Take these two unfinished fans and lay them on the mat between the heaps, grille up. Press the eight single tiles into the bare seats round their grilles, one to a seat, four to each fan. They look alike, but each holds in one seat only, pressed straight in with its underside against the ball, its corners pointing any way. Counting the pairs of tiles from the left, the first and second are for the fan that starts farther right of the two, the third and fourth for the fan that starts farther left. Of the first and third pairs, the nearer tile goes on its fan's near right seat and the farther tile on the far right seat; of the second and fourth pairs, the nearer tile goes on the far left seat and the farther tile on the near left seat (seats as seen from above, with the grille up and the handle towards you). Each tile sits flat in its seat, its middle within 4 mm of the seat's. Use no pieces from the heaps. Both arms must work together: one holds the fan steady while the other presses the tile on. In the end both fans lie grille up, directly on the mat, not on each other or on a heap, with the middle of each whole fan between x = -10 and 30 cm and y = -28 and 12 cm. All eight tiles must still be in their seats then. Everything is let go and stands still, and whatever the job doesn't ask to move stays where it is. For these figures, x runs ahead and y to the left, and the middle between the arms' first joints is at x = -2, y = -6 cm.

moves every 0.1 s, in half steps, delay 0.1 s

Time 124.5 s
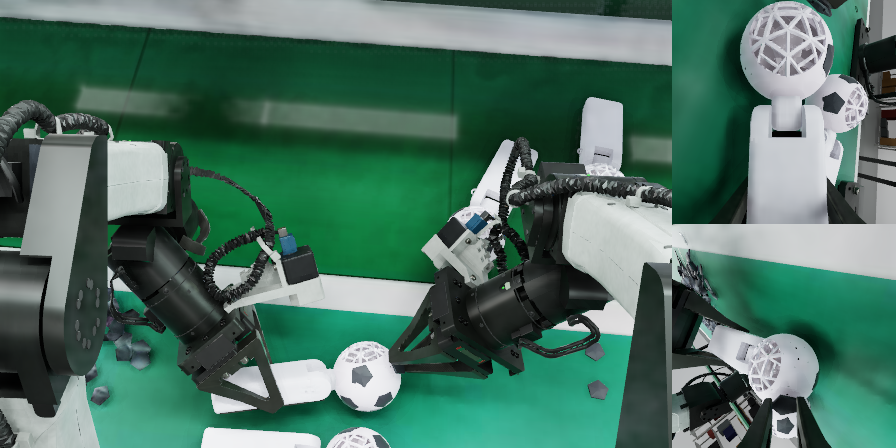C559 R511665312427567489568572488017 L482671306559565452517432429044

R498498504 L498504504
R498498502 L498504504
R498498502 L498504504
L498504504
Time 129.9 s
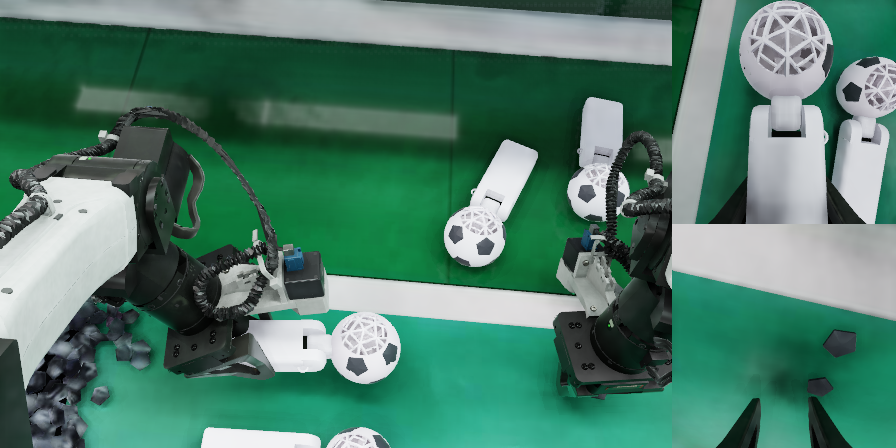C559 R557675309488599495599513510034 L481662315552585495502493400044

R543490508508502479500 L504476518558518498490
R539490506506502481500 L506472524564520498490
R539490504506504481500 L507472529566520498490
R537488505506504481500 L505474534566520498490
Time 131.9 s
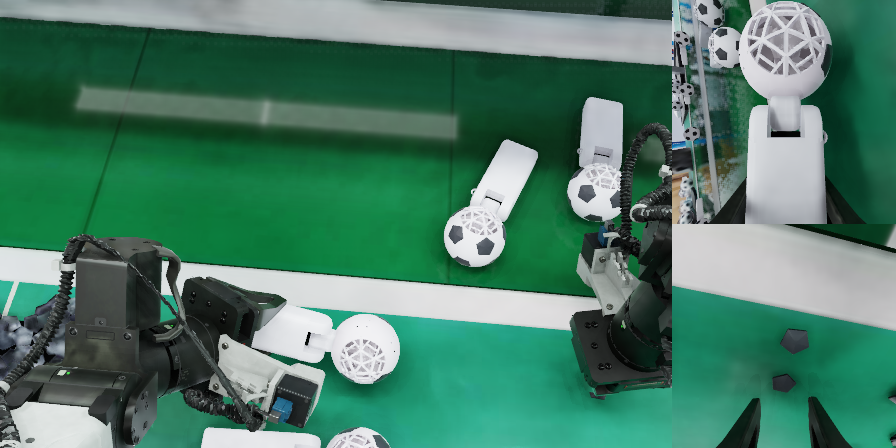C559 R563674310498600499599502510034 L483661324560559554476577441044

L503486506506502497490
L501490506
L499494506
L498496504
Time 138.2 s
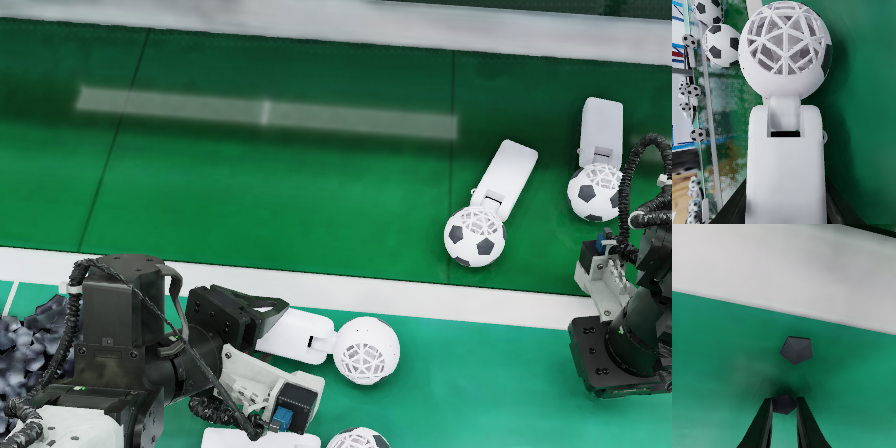C559 R563675310494600498599507508017 L483667325561556556477580444044

R436410500510514545490 L500504498
R409426497511514551490 L500504498
R391444494511516553490 L500504496
R385454499511518555490 L500504496
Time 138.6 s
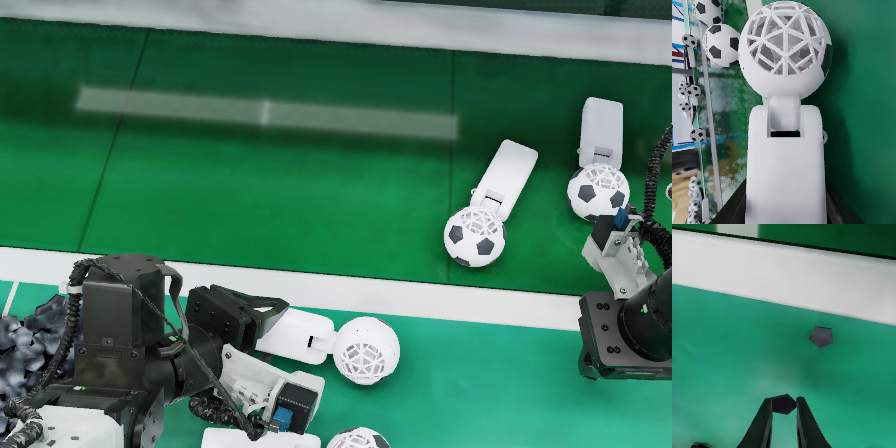C559 R555667312473596504596527502017 L483667325561556556477580444044

R379462498511520555490 L500504496
R377466496510520557490 L500504496
R380466502512522557490 L500504498
R385464513515522555490 L500504496
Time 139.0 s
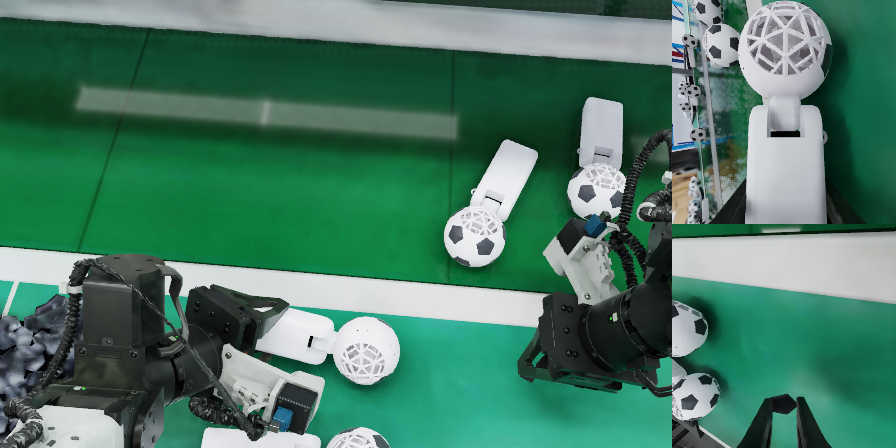C559 R538666310451587508587550496017 L483667325561556556477580444044

R387464521517522555490 L500504496
R390462525520522556490 L500504498
R404466527519522550490 L500504496
R419468530518520544490 L500504498
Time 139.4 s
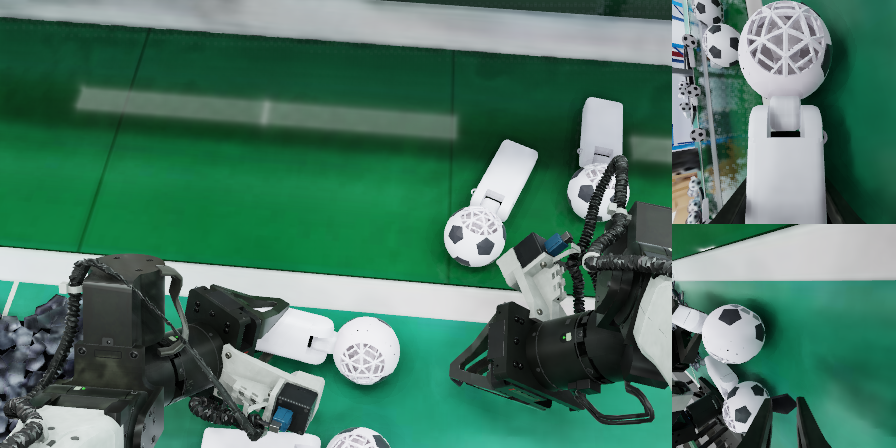C559 R522666309433573516572568490017 L483667325561556556477580444044

R441470534517516534490 L500504498
R457472534516510525490 L500504496
R473470531516506517490 L500504496
R482470524513504513490 L500504498
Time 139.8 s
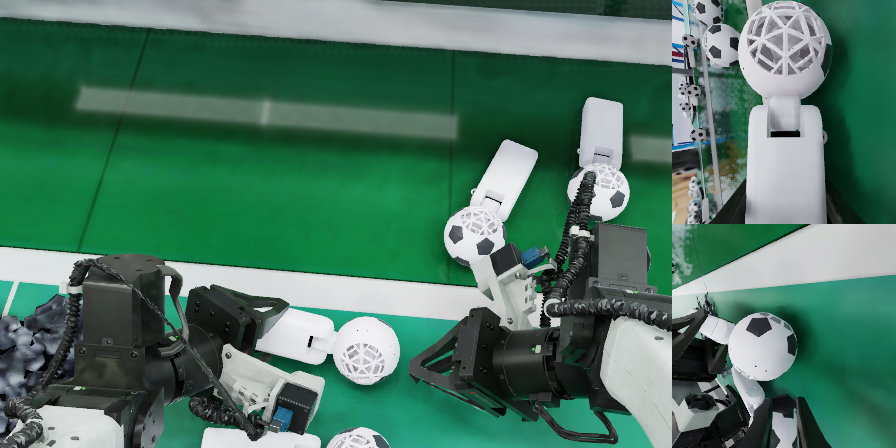C559 R515666311427565522564576487018 L483667325561556556477580444044

R487474515511502509490 L500504496
R489476509509500509490 L500504496
R489478507509500507490 L500504498
R488478505507500507490 L500504498
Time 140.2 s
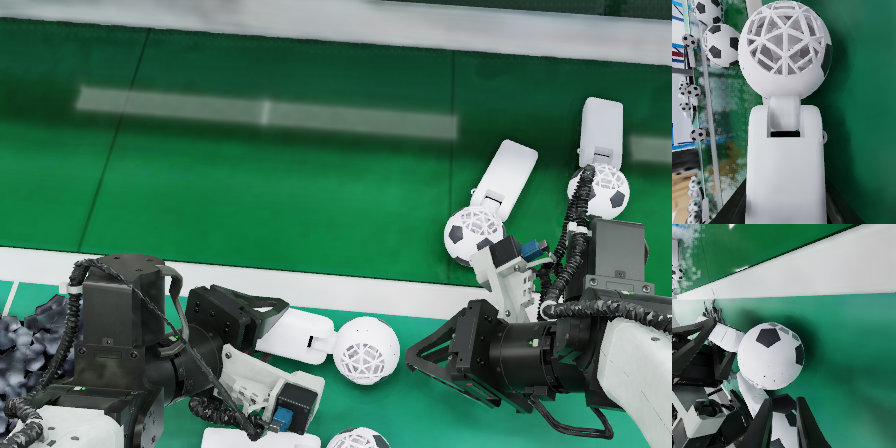C559 R515665313426563524562577488018 L483667325561556556477580444044

R490480505507500505490 L500504496
R492484505506500503490 L500504498
R496490502 L500504498
L500504498
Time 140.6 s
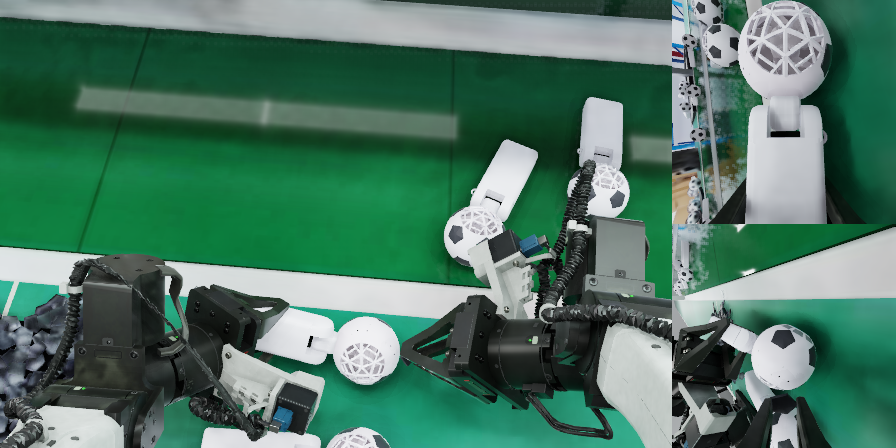C559 R514662313425560526560579490018 L483667325561556556477580444044

L500502498
hold
L500502498
R498506502 L500504498
R496510504498500500490
R497514506
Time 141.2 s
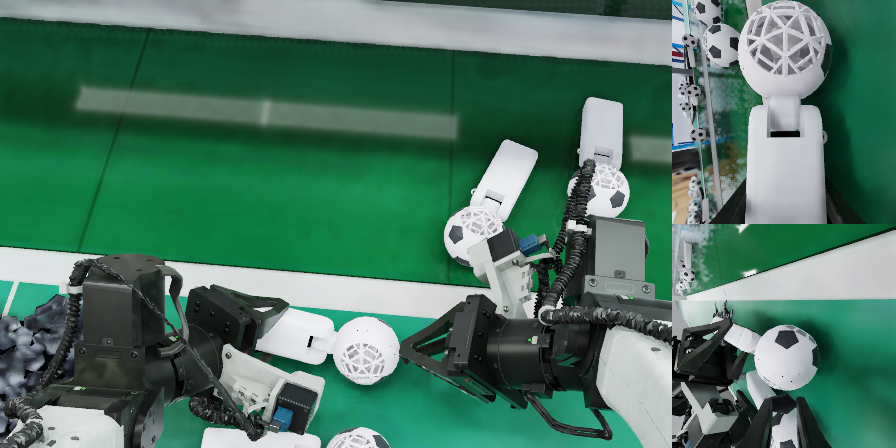C559 R513662313425560526560579490018 L483667325561557556477580444044

R497518508496502498490 L500502498
R495520507494500499490
R492522505494498499490
R496522502494498499490
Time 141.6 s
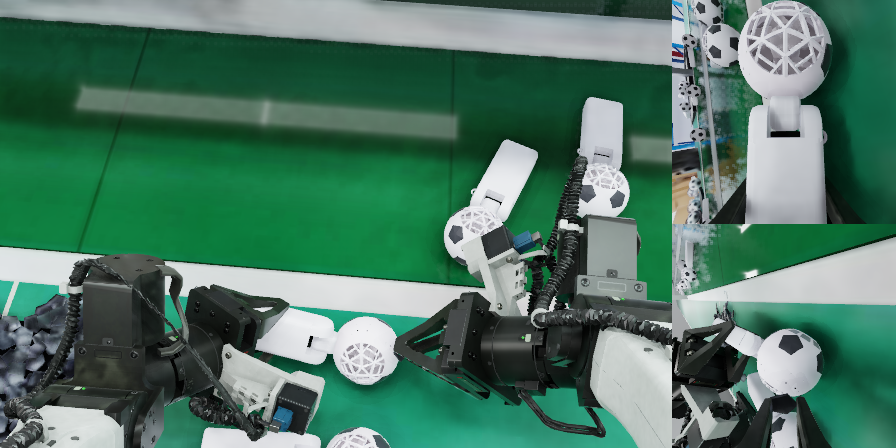C559 R512663314424560526560580491018 L483667325561557556477580444044

R498520504 L500502498
R500518504
R500518502
R502516500494500499490
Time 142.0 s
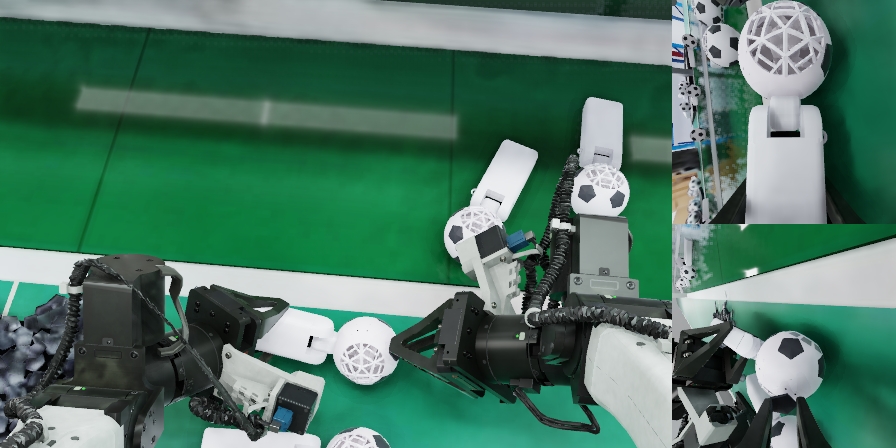C559 R511663315424560526560580492018 L483667325561557556477580444044

R504516500494500499490
R504516500494500499490
R504516500494500499490
R504512500
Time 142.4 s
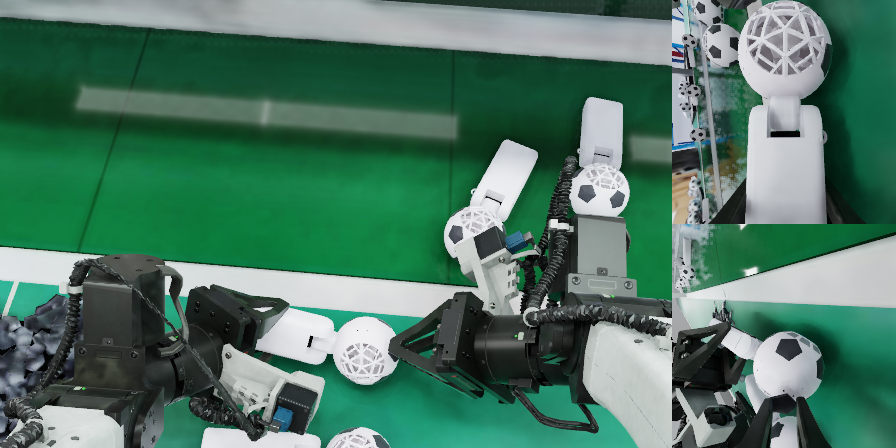C559 R511665314424560524560580490018 L483667325561557556477580444044

R502506502
R502502502
R504502502
R502502502
hold
R502502504
R505502506
R503502506
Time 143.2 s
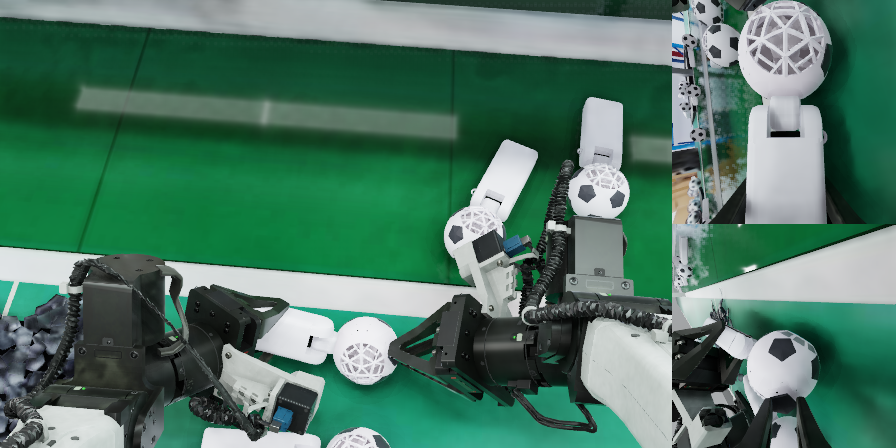C559 R511666314424560523560580490018 L483667325561557556477580444044

R502500504
hold
hold
hold
R498502504
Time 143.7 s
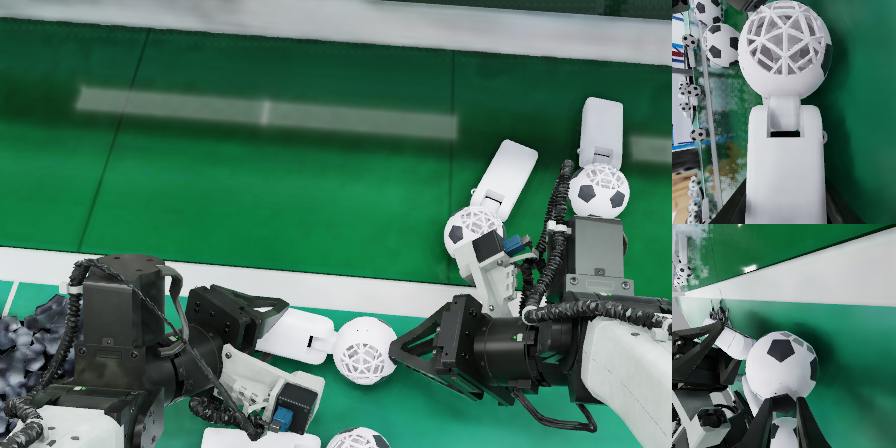C559 R511666314424560524560580490018 L483667325561557556477580444044

R497504506502500498490
R495506507502498498490
R490508505
R492506505
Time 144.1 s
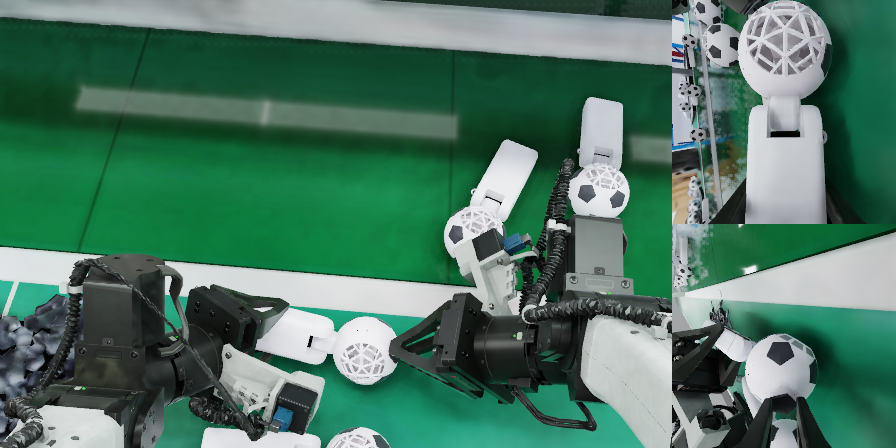C559 R511666315423560524559580491018 L483667325561557556477580444044

R494508505
R500504502
hold
hold
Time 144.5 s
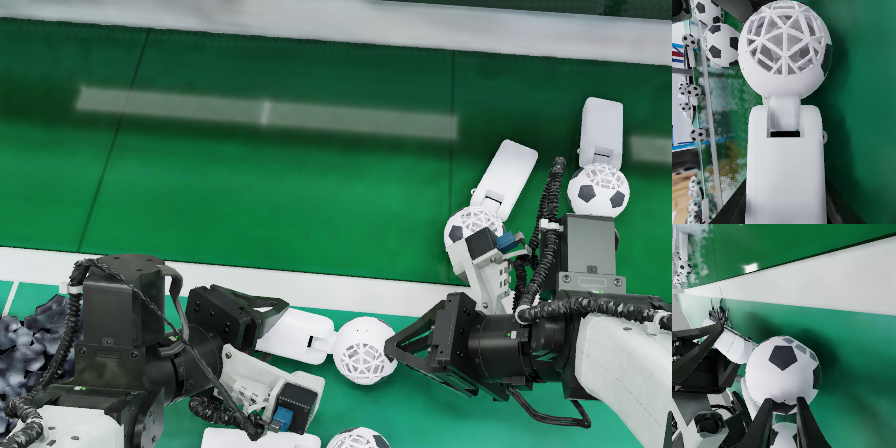C559 R510666315423560523560580493018 L483667325561557556477580444044

hold
hold
R500502502500500498518
R500502502500500498518
R500502502500500498515
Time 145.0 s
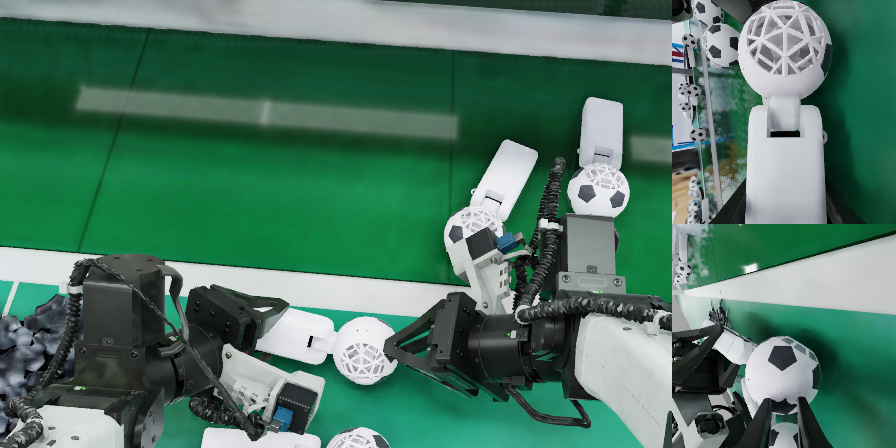C559 R511667315424561523561579491034 L483667325561557556477580444044

R498496500
R496494500
R496494500
R502492498500500502500
R506488497500504502500
R518478494500508502500
R529468489498514502500
R541462486496514496500
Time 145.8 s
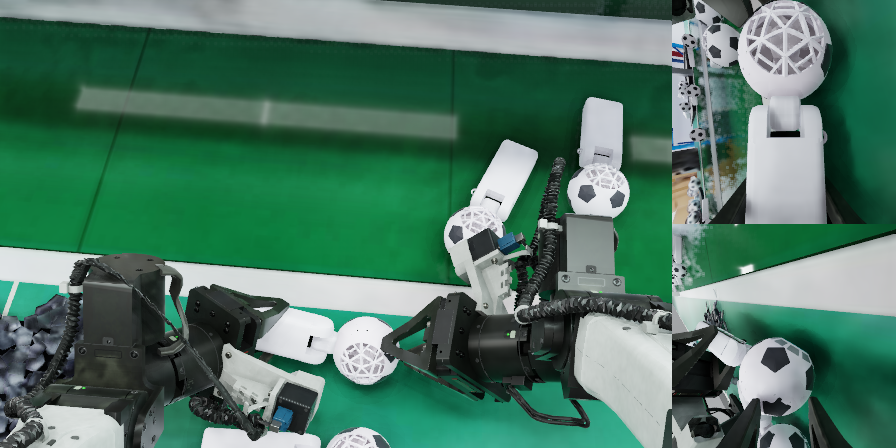C559 R512666316425562525561578490034 L483667325561557556477580444044

R548460481493510493500
R561474486488504479500
R573488487485502467500
R581502488480500460500
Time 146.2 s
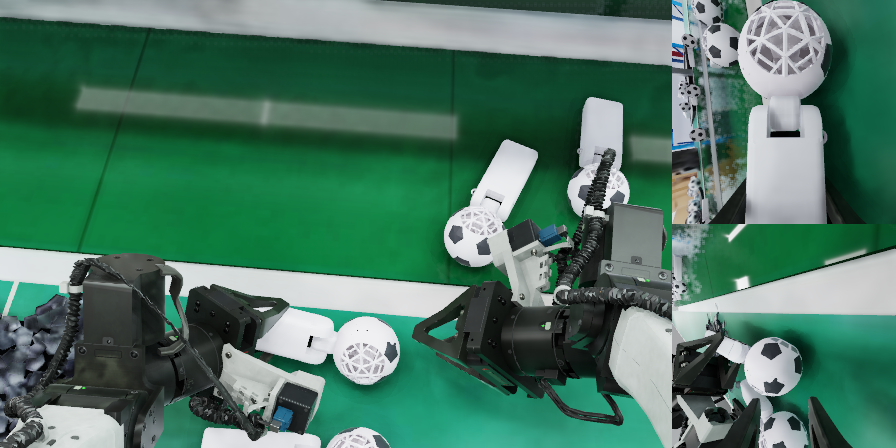C559 R521662317432568529566573485034 L483667325561557556477580444044

R583518482474500456500
R587528482470500455500
R586530480468500455500
R591528481469502453500
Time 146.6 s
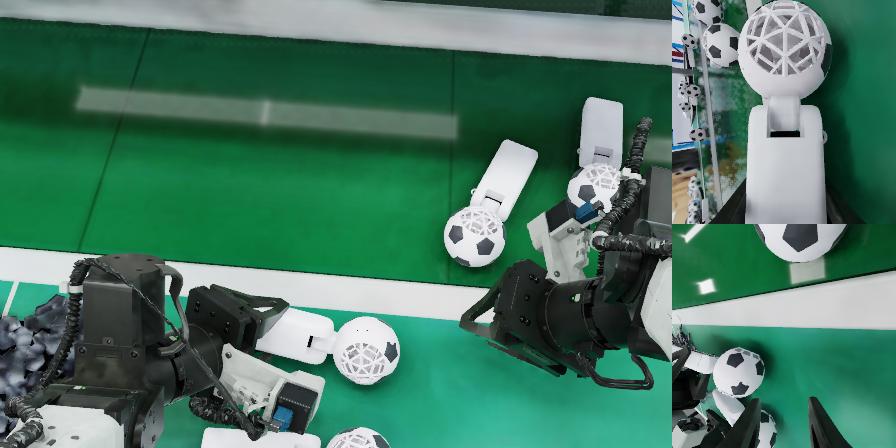C559 R533664319449583523580556477034 L483667325561557556477580444044

R593526483469502453500
R593526481469502453500
R595528483469502453500
R595530481469504453500
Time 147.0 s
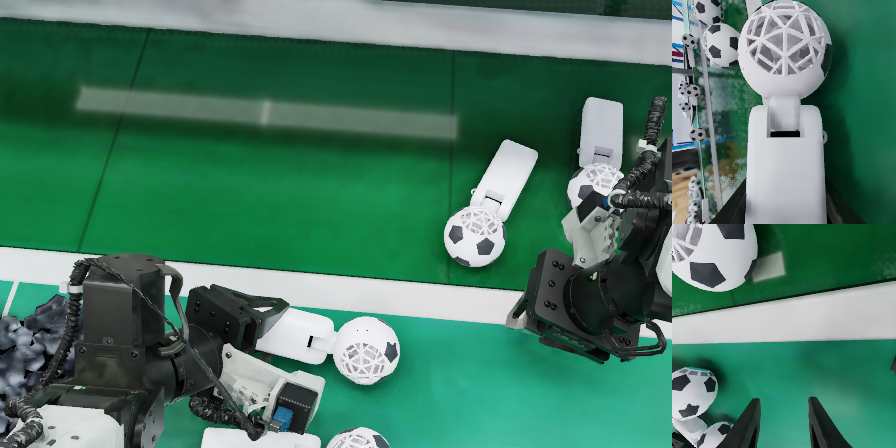C559 R546668321470594515590534471034 L483667325561557556477580444044

R595532481469504451500
R585528482472504457500
R575524483474504460500
R561516484481502474500
